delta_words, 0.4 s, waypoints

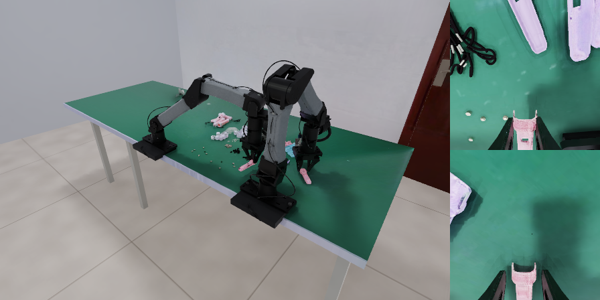R 314 599 875, -2 100 -1, 100 2 5, 39. L 108 568 899, 0 100 -1, 68 0 -73, 24. Camera 618, -1 50 86, 100 1 0

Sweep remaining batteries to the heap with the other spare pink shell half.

R right 0 close 1 L left 3 down 5 tipaway 1 cw 1 close 11
